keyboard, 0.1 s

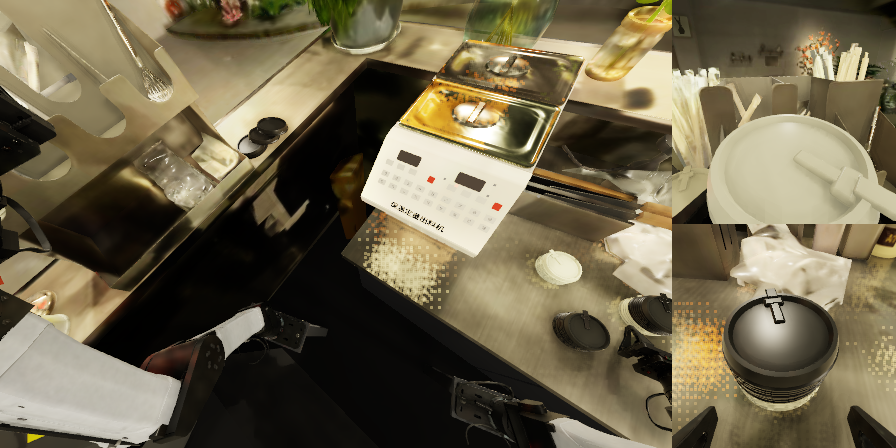R 664 693 -10, 43 43 79, 88 -3 -47, 94. L -419 79 207, -61 -9 78, 79 -1 61, 90. Camera 728, -14 88 46, 99 15 0

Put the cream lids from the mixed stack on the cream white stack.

L> d1 x4
